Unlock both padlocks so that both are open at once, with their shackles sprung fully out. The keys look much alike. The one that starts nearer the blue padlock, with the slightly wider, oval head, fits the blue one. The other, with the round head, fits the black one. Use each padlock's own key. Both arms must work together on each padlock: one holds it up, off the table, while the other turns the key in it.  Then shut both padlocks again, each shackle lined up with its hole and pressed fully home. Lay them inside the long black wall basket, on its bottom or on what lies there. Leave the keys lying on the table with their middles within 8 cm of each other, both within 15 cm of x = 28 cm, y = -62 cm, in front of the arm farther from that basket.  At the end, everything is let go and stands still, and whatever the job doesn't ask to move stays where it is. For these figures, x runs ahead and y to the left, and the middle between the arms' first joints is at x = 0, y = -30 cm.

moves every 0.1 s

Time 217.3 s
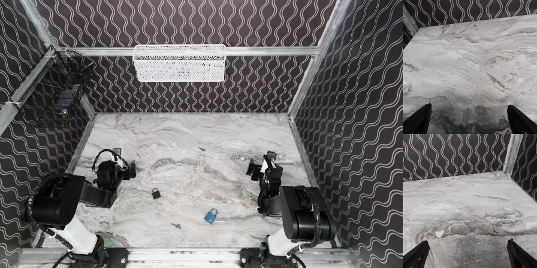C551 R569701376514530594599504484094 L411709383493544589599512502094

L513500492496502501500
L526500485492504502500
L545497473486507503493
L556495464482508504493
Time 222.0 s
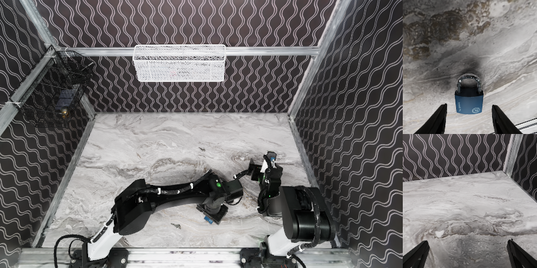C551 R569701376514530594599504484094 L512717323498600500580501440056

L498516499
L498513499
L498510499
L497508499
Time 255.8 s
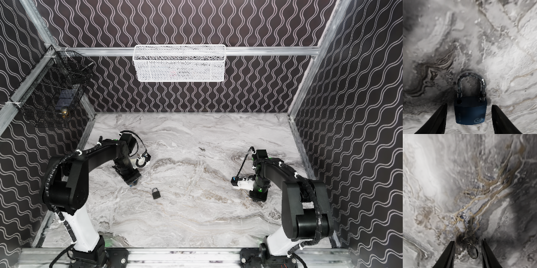C551 R561718342501600501531499595031 L422719363498600497572499430056

R494475509501501501500 L504465498502495500500
R489470515502502502500 L508463495502491500500
R477474527502504503500 L515468491502483500500
R465480533501507505500 L520475487502477500500
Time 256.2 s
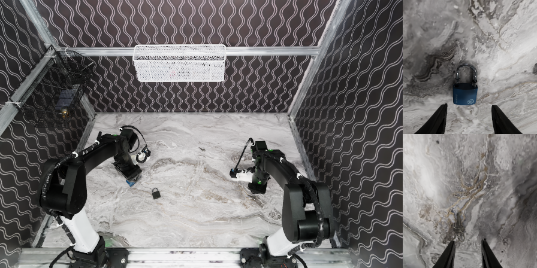C551 R557709349500600505531495595031 L426712362498600497577499437056

R453490544501509507505 L525483483502469500500
R447497551501512509505 L528487481502464500500
R443500557502514510506 L529491480502460500500
R441500560502515511500 L528494478501457499500
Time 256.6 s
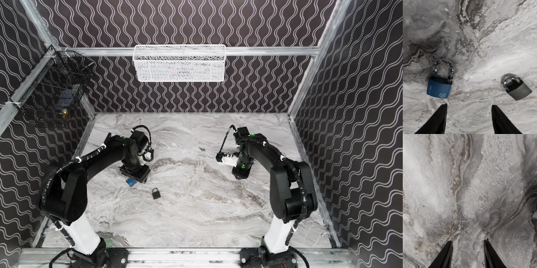C551 R541707366494600508537495593038 L436709357498600497593501462056

R440499562503515511500 L528496478501456499500
R440499562503515511500 L528495478502455499500
R441500559503515510505 L529496479502455499500
R443502557502514510505 L528496480502456499500
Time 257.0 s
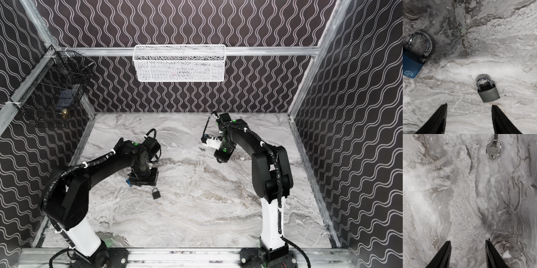C551 R523707386487598514547494588042 L445709351497600497600503500056

R450508549501513509500 L523501483502461499495
R457513543500511508500 L519506485502465499495
R469518530499509506500 L512511490502474499500
R477520522499507504500 L508514494502481498500
